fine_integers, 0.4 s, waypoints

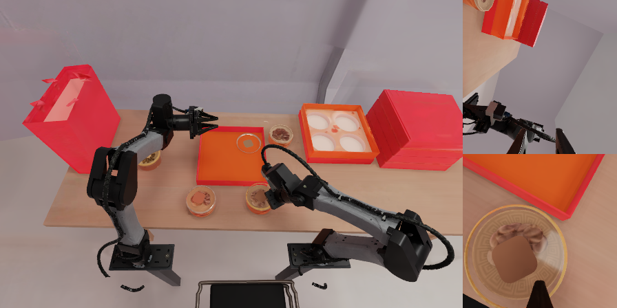R 193 -149 90, 38 19 -90, 48 -88 2, 0. L 393 61 264, 6 -100 -4, 37 -2 93, 27. Camera -177 27 909, 56 -3 -83, -1 -100 3
19305,-14939,9027,-28880,-7408,-6545,0,39285,6065,26375,15806,3543,-2479,2718

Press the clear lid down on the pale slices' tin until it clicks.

19540,-15138,7535,-28859,-7494,-6411,51,39285,6066,26367,15813,3545,-2479,2834
